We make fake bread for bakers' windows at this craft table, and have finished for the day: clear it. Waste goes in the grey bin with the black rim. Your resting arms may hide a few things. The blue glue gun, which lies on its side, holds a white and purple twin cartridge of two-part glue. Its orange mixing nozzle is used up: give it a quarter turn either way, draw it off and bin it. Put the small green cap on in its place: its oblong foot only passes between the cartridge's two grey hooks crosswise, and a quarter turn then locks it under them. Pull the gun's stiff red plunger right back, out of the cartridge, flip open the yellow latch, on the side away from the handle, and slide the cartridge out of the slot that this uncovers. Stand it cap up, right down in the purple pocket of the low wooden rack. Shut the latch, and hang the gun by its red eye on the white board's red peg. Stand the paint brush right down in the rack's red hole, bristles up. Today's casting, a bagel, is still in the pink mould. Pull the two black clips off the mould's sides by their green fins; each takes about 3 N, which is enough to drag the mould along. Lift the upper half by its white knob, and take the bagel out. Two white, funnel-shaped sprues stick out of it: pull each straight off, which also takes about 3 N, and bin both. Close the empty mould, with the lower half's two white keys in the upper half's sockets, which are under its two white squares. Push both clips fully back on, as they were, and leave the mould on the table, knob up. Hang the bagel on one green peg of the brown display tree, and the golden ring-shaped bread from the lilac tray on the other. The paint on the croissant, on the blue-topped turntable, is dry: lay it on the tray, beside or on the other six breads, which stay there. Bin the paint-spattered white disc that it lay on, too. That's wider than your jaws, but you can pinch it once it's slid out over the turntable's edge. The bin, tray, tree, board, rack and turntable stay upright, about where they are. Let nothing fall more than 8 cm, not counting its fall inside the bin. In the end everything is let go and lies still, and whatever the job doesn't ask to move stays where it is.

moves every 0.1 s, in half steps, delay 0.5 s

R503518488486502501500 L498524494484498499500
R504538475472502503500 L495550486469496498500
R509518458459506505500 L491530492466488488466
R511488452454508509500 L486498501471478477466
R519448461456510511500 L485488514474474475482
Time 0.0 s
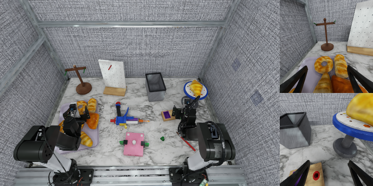C552 R567698379506536593600500494093 L400689370477513596597510522094

R524438465454512512500 L489500516471474474500
R521464462451512511500 L490532507466478478500
R521474462447512512500 L490540503463478477500
R525470467447514512500 L490528507468478477500
R522466476457512509500 L493516510474482482500
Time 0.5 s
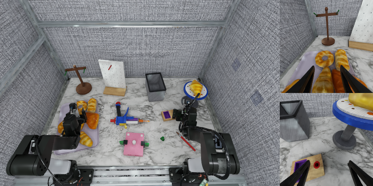C552 R568695374507551586600501492093 L399688370473526593596505527060

R526464488458512511500 L494516512473480480500
R530470493452514513500 L493520510469478478500
R525478494460512510500 L494516509474482482500
R523472508467510509500 L493514508475482483500
R522476513472510509500 L491518502475482483500
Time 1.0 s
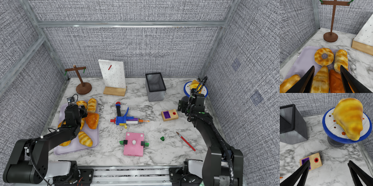C552 R573681374511568572599502484093 L398692373468546583593497537060

R529470529473512507500 L492516506474482482500
R531470542479512508500 L494512509474482482500
R532474543480510507500 L493510508474482482500
R534476549482510506500 L492514506474482482500
R525488534484508505500 L494514499479486485500
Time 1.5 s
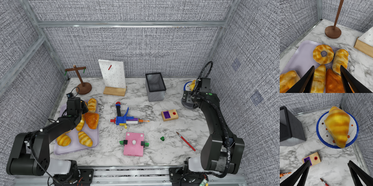C552 R579673379512581557597502477093 L398694376468562572588493546060

R523498531479510505500 L496516501474484482500
R524506529473510507500 L494516505468480477500
R521506519478510507500 L492516513463476473500
R515514496481508504500 L493518510459474471500
R505516469484506505500 L496526498455474469500
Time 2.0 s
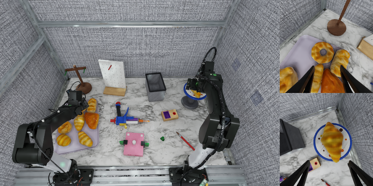C552 R585666393513585551596502472093 L397696380469573560583490555060

R502504476491504502500 L497528490452474469500
R504498485496504501500 L498528484452474469500
R505498486 L501526482449474468500
R504496489 L499524488452476469500
R504494492 L498520494456476471500
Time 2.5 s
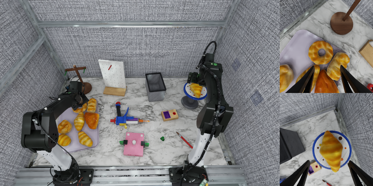C552 R588667399511590542595502469093 L396697386475587543574488567060

R504492495 L499516481465484479500
R502492499 L500514480471486484500
R501492502 L500510480476490488500
R501492502 L495508494480490490500
R501492502 L492510496481492491500
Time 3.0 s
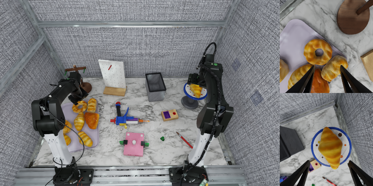C552 R588668397511591539595502468093 L395701393487597521561491579060

R501492502 L493510490481492491500
R500492503 L494508489482492493500
R498494501 L496508485482494493500
R498494501 L496510485478492491500
R498496501 L496512485475490486500
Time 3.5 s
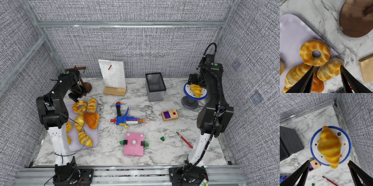C552 R588668397511591539595502467093 L394702397493599514556493583060

L497514480476490488500
L501512467477492492500
L503508460479496495500
L503502468485498496500
L503502473488498497500
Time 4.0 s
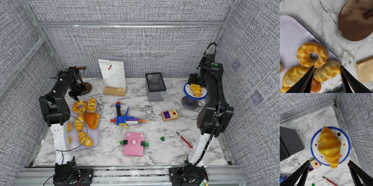C552 R589667397512591539595502467093 L393703401497599510553493585060

L502502476488498497500
L502502479489498498500
L498502484492498499500
L499506488494498499500
L498506494
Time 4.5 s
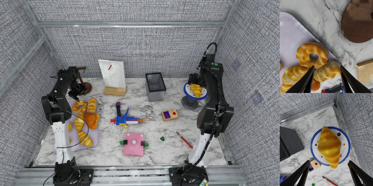C552 R589667397512591540595502467093 L393704399499600505551496586060

L498504497
L499504498
hold
hold
hold
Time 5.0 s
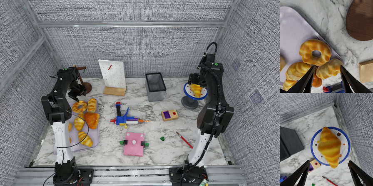C552 R589667397512591540595502467093 L393703397500600501550499587060

hold
L500516503
L499530506
L500546503
L498552501
L500546503
L498532511
L496522515507500502500
L496516515507500502500
L498518511
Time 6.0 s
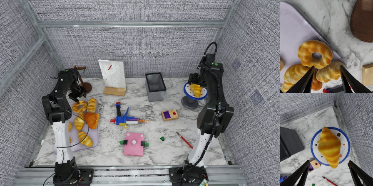C552 R589667397512591540595502467093 L393710395501600498550502587060

L498516507
L498518504
L498518504
L498520504
L498514504
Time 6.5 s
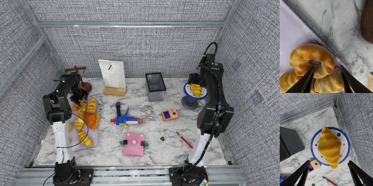C552 R589667397512591540595502467093 L393715396500600499550500587060

L498510507
L496508508
L497508510
L497508510
L496506508
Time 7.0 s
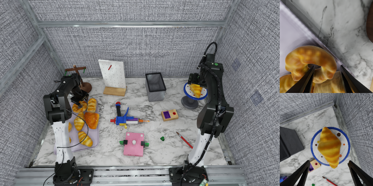C552 R589667397512591540595502467093 L393717395501600498550501587060

L496504508503500500460
L498502507503500500460
L498500501501500502460
L497500500498500501464
L499500498498500501465
L499500498498500501465
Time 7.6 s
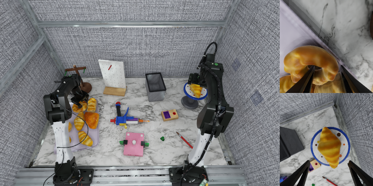C552 R589667397512591540595502467093 L393718396500600500550500587041

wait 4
L500492497
L502484496
L503474488496502501490
L506468478492502499490
L506442485496502501490
L504420495501502502490
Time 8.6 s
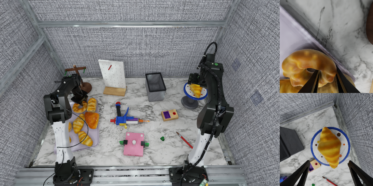C552 R589667397512591540595502467093 L393718396500600500550500587035

L496400508514510512490
L491390514523516521490
L491388502525524531490
L494376495532530536490
L498380494534534539490
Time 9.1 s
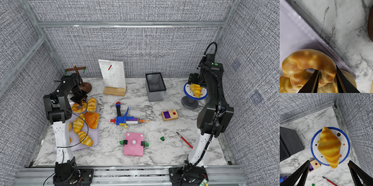C552 R589667397512591540595502467093 L392714395499600498550502587035

L498388504538536541490
L492400513538536541490
L489406516539534543490
L488406521541534542490
L491400524542534543490
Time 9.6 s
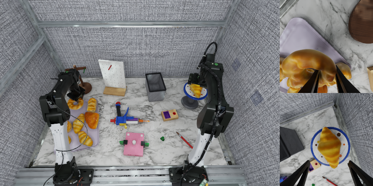C552 R589667397512591540595502467093 L390701394484598507558503581035

L490396530545536544490
L492396533545536544490
L492396533546534545490
L492394536548534544490
L493392538548534544490
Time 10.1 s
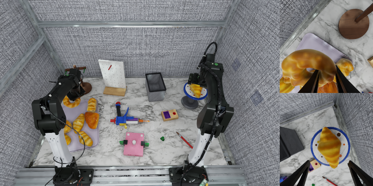C552 R589667397512591540595502467093 L389692392466591526572508568035

L494390539551536545490
L495388541551534545490
L495386541552534546490
L497382542553534545490
L498382541555536544490
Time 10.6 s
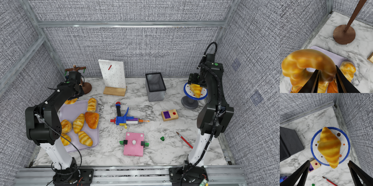C552 R589667397512591540595502467093 L387685393455576547583516554035

L497380540556536546490
L500378540558538544490
L500378540558538544490
L504374539559538543490
L507376540561540545490
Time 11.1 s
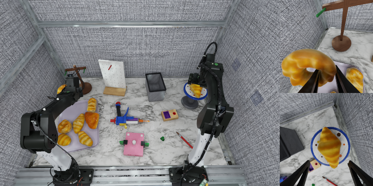C552 R589667397512591540595502467093 L386680397451556567587529539035

L509384538559540546490
L501420539548536541490
L496450535537530537490
L502452523530524527490
L505448526531522525490
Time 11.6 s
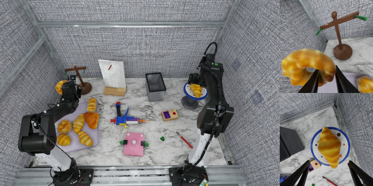C552 R589667397512591540595502467093 L383675401456532584586543529035

L508438531533520521490
L505440534531518519490
L504436529530516517490
L507416530532514513490
L510406530534512512490
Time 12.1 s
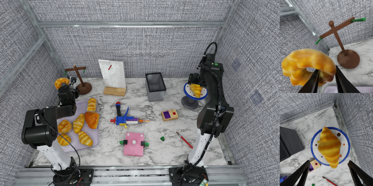C552 R589667397512591540595502467093 L379677407463518591581554522035

L510408530533510511490
L509416528529510509490
L507424527526510508490
L507426527526508508490
L508426521526508508490
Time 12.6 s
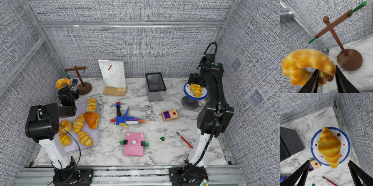C552 R589667397512591540595502467093 L378681411467516593579558519035

L508428514525508507490
L510424510525508507490
L510420510526508508490
L510420510526508508490
L510420510526508508490
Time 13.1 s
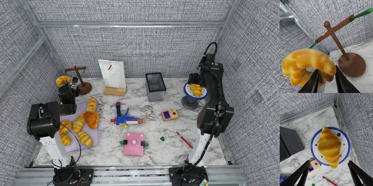C552 R589667397512591540595502467093 L378681415467513594579558519035

L508426507525506507490
L507440502521504505490
L504454499515502504490
L502466499510500503490
L500474497506500501490
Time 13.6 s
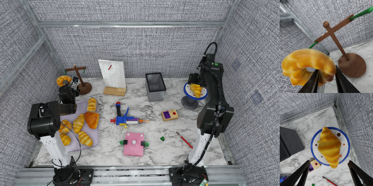C552 R589667397512591540595502467093 L378679415469511594579559519035

L500480497
L500488497
hold
L500506500
L500508500
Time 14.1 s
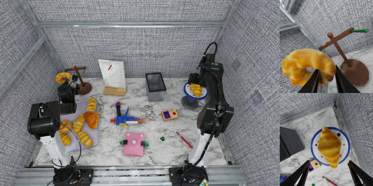C552 R589667397512591540595502467093 L379673416470503595578559522035

L500508500
L500508500
L500508500
L500506500
L500506500
L500508500
L500506500
L500506500
L500506500
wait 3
L500504507
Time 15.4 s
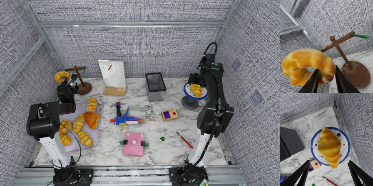C552 R589667397512591540594502467093 L379671416471502596578558523035

L500504513
L500504513
L500510510
L502520506
L501522504
L500524510
L498526517
L498526521
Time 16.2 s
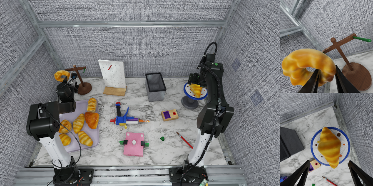C552 R589667397512591540594502467093 L379669417471500596578558524035

L497526522
L497526522
L497524522
L497526522
L497526522
L497528522
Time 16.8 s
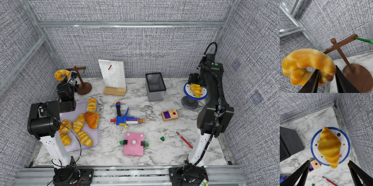C552 R589667397512591540594502467093 L378670419471500596578558524035

L497528522
L498526517
L498526517
L498526517
L498526514
